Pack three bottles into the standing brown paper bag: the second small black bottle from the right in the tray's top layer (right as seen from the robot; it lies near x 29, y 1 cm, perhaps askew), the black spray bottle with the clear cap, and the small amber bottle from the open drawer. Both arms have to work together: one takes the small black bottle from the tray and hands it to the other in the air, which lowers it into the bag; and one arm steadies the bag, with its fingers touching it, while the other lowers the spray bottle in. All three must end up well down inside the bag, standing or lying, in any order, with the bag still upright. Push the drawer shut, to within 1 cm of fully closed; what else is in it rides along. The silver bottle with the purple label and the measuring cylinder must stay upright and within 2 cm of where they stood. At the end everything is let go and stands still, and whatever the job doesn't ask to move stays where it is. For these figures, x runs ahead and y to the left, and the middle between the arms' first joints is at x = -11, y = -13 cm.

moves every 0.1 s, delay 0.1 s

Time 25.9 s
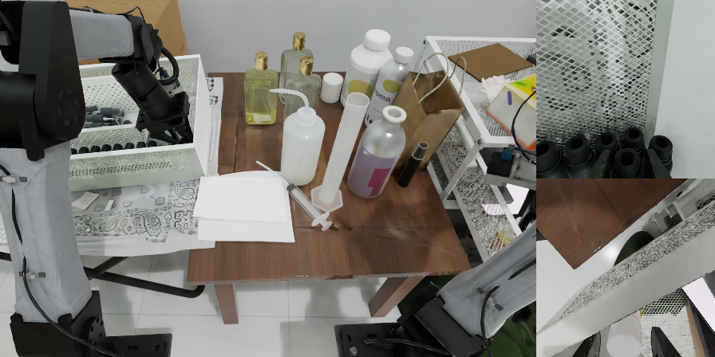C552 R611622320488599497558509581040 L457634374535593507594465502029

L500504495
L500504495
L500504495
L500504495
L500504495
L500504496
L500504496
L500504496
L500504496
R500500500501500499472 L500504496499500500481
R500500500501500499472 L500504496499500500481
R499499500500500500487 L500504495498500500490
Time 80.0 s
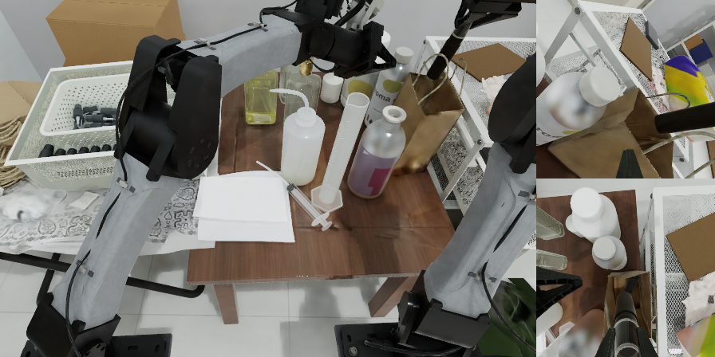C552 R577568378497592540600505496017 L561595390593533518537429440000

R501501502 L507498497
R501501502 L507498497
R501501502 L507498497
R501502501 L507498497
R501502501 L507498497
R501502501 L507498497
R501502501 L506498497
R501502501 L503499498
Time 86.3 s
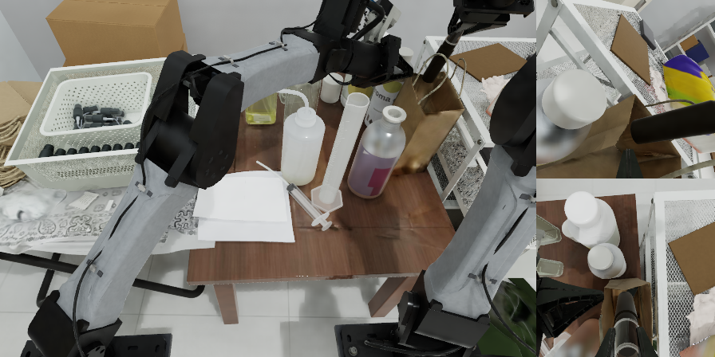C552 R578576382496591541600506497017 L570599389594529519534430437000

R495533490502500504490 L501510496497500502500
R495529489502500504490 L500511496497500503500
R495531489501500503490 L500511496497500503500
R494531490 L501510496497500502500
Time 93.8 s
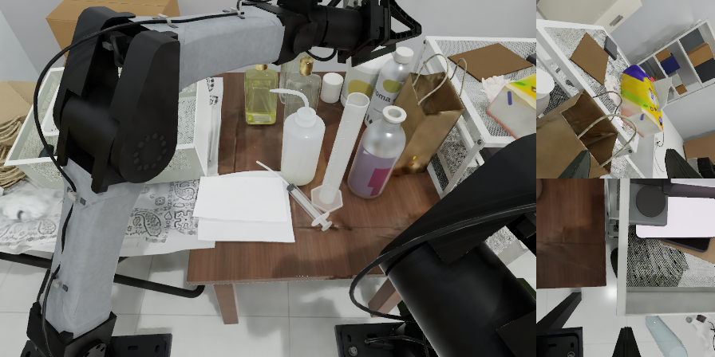C552 R597599306511594534599487502000 L559576379597516517523424440059

R517525475504493500500 L497484501503500497500
R511520483503493500500 L497484502503500497500
R506526492504492500500 L497485501502500498500
R503534499505494500500 L497485501502500498500
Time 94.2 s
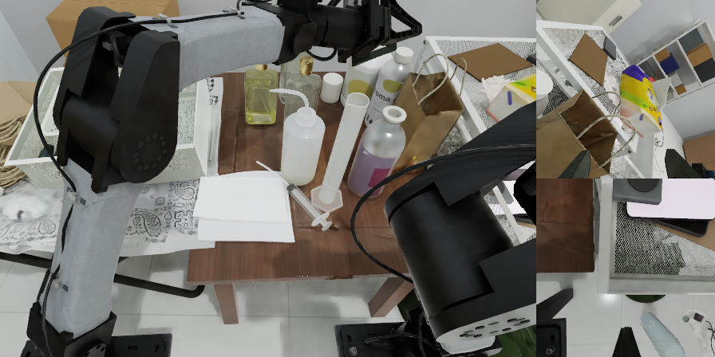C552 R603606298513592536599485503000 L559576379597516517523424439059

R500544499504496503500 L497485501502500498500
R498535500503497504500 L497485502502500498500
R497526511508497504500 L497484501502500498500
R498521522513498501500 L497484502503500497500
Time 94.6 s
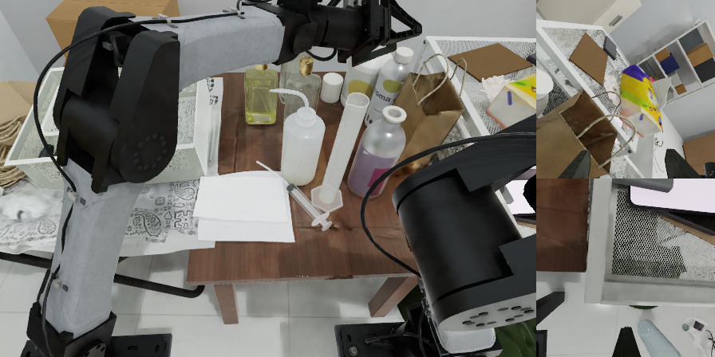C552 R604617297514591539598482506000 L559576379597516517523424440059

R495515535517498502500 L497484502503500497500
R491508543520499503500 L497484502503500497500
R491502537517500505500 L497485501502500498500
R489498541519500506500 L497485502503500498500
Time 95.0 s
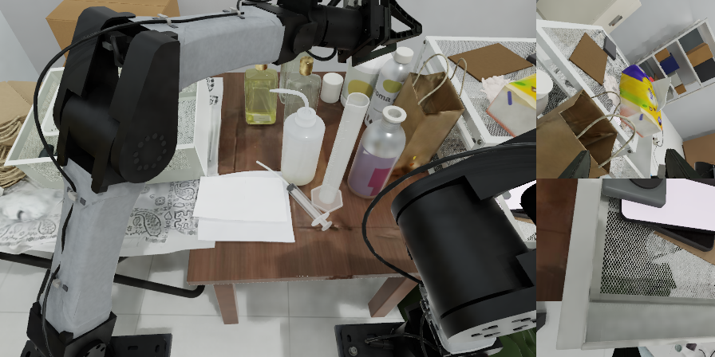C552 R606623306519584551597475506000 L559576379597516517523424440059

R491498544519500505500 L497484502503500498500
R490499543519500506500 L497484502503500498500
R488499543519500508500 L497484502503500498500
R488500544519500509500 L497484502503500497500
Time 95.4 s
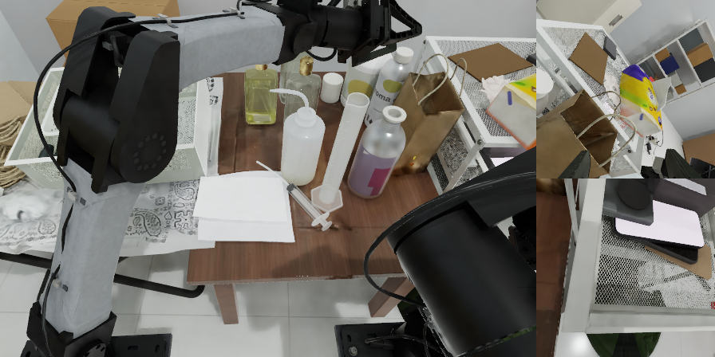C552 R607623320523573565595469502000 L559576379597516517523424440059

R488501537516500510500 L497484502503500497500
R487504533513499512500 L497484501503500498500
R489507528510500512500 L498484501503500498500
R490508525509499511500 L498484501503500498500
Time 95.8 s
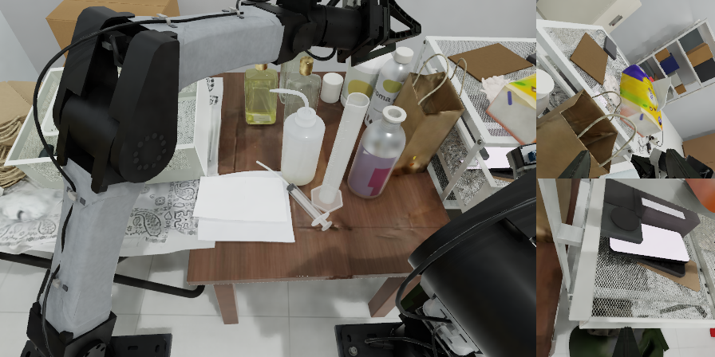C552 R607621333523559577594467498000 L558576379597516517523424440059

R491509520507499510500 L498484501503500497500
R492510514504499509500 L498484501503500497500
R492509512502499509500 L498484501503500498500
R493509510501499507500 L498485501503500498500
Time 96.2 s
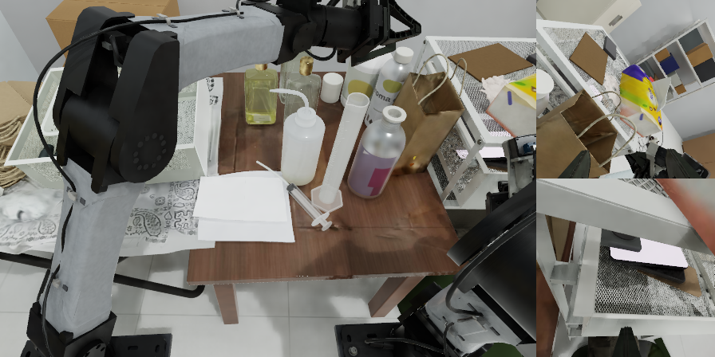C552 R606621340521553582595469495000 L558576379597516517523424440059

R494509510500499506500 L498484501503500498500
R495509509500500505500 L498484501503500498500
R496509509500500505500 L498484501503500497500
R497510509499500505500 L498484501503500497500
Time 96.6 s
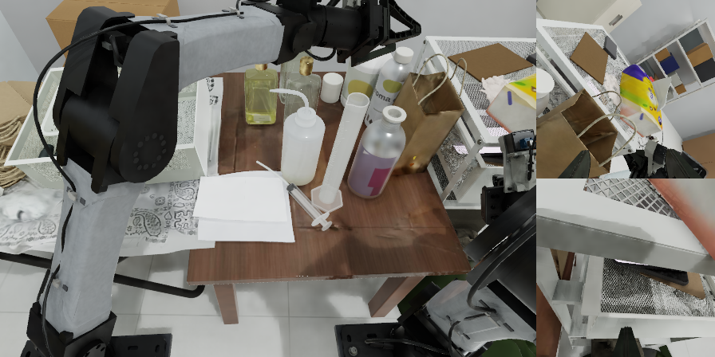C552 R605621343519551584596471495000 L558576379597516517523423440059

R498510506498500505500 L498484501503500497500
R498509504498500504500 L498485501503500498500
R498507504499500503500 L498485501503500498500
R498507504499499503500 L498484501503500498500
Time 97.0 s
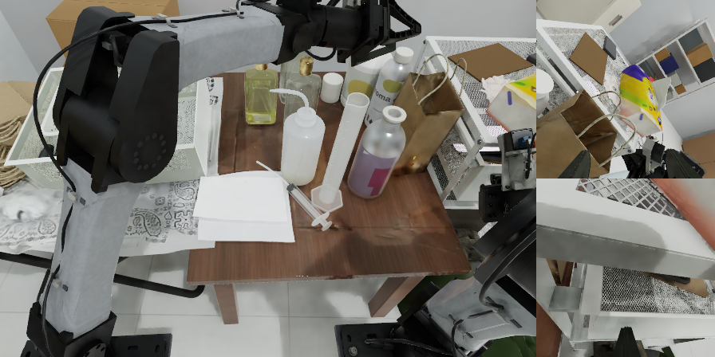C552 R605622344519551584596473494000 L558576379597516517523423440059

R498507504498499503500 L498485501503500498500
R498507504498499502500 L498484501503500498500
R498506504 L498484501503500498500
R498506504498499502500 L498484501503500497500
R498507504499499502500 L498484501503500497500
R498506504499499502500 L498484501503500498500
R498507504498499503500 L498485501503500498500
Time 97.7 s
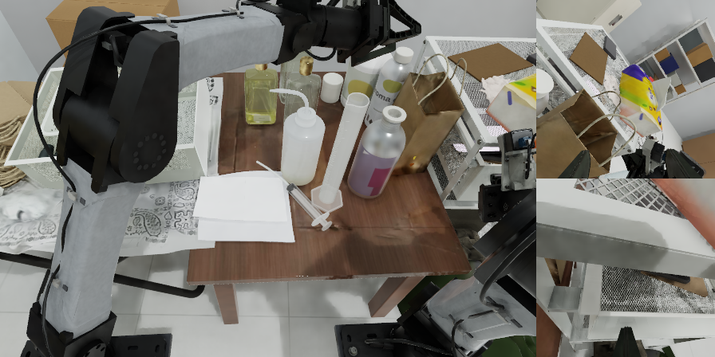C552 R605622344520551584596473494000 L558576379597516517523423440059

R498507504498499503500 L498484501503500498500
R498506504498499502500 L498484501503500497500
R498506504498499502500 L498484501503500497500
R498506504498499502500 L498484501503500498500
R498506504498499502500 L498485501503499498500
R498506504498499503500 L498485501503499498500
R498506504498498503500 L498485501503500498500
R498506504499498502500 L498485502503500498500
R498506504499498502500 L498484502503499498500
R497506504498498503500 L498484501503499498500
R497506504498498503500 L498484502503499498500
R498506504499498502500 L498484502503499498500
R498506504499498502500 L498484502503499498500
R497506504498498503500 L498484502503499498500
R497506504498498503500 L498484502503499498500
R498505504499498502500 L498486501503500498500
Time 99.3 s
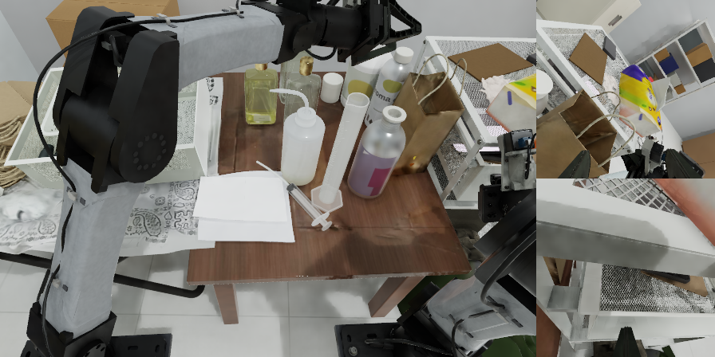C552 R605622344520551584596473493000 L558575379597515517522424440059

R498505504499498502500 L498489501
R497506504499498503500 L498493501
R497506504499498502500 L499495500
R497506504499498502500 L499496500
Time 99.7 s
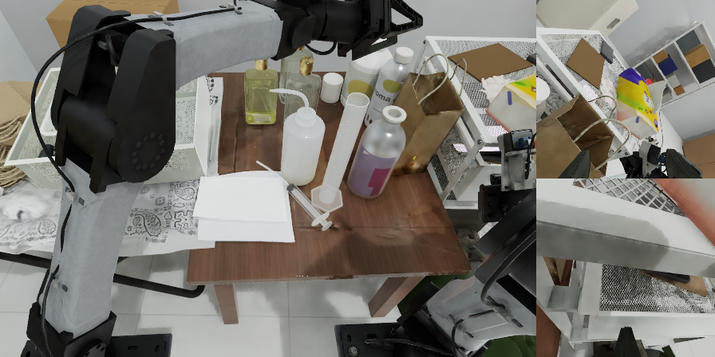C552 R605622344520551584596473493000 L558573380597514517522424439059

R497506504498498503500 L499496500
R494493487495498502519 L499496500
R490480469492499502519 L499496499
R490451467491498495540 L500497499
R495431474490496489540 L500498499
R503445489494496488526 L501498499
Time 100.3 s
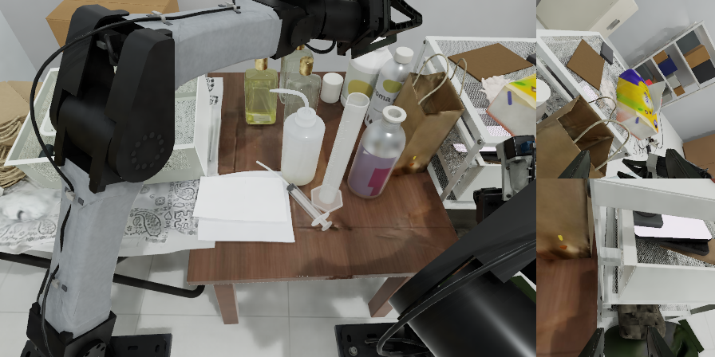C552 R596618332513565575599484497044 L558573380597514518522424438059

R511469497498498488507 L500498499
R510493498498500494500 L500499499
R508499497497501498500 L500500499
R507499498
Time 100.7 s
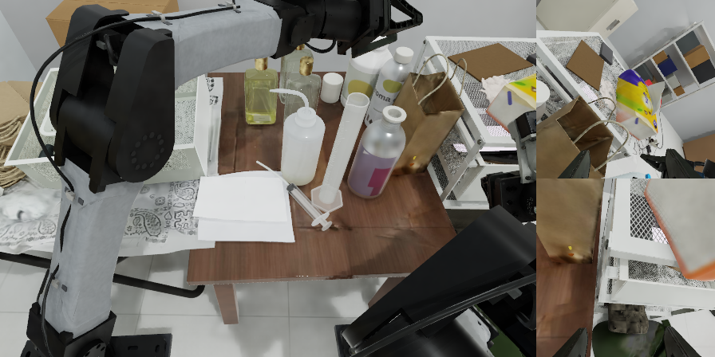C552 R596607331516564575597475501060 L558572380597513518522424438059

R507498499
R507498499
R507498499
R507497499
R506497499
R506497499
R507497499
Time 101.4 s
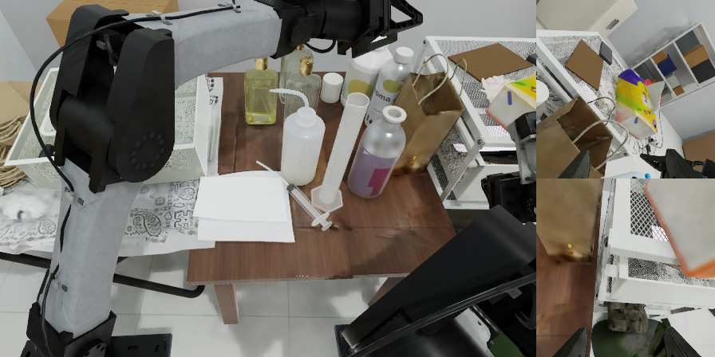C552 R596608331516565574597474501060 L558572380598513517521424438059

R507497499
R507497499
R507497499
R507497499
R506497500
R504497501
R502498501
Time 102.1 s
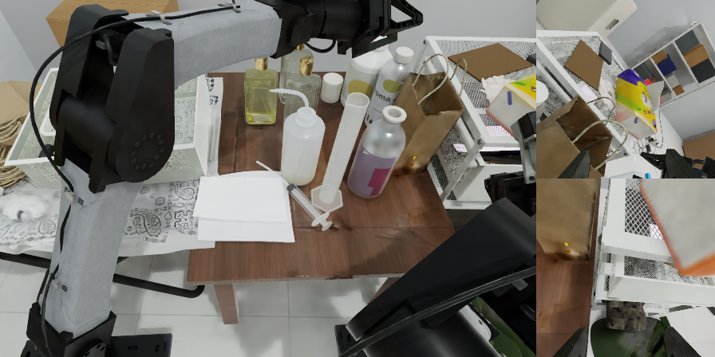C552 R598607331517565574597474500060 L558572380598513517521425438059

R502499500
R501498501
R501499501
hold
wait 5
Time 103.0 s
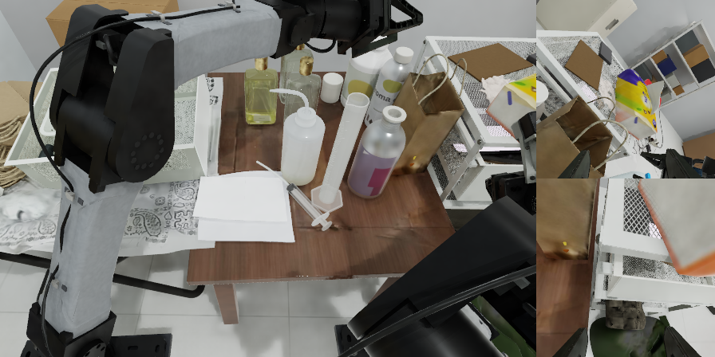C552 R598607330518566573597474500060 L558572380598513517521425438059

hold
hold
hold
hold
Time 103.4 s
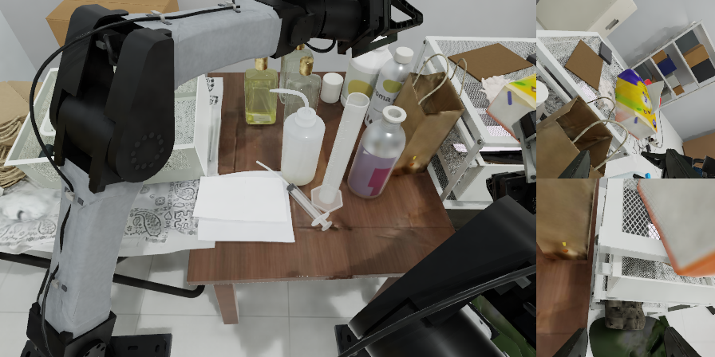C552 R598607331518566573597474500060 L558572380598513517521425438059

hold
hold
hold
hold
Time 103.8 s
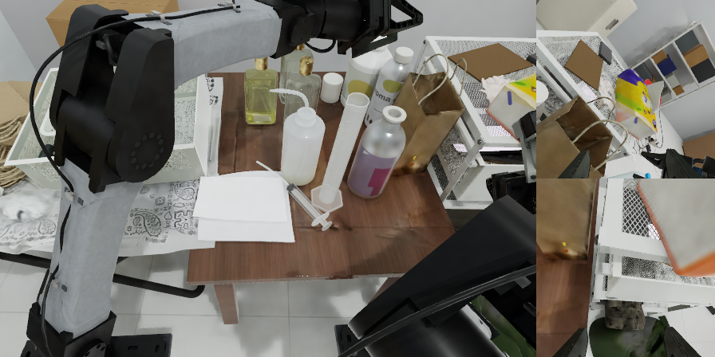C552 R598607331518566573597474500060 L558572380598513517521425438059

done
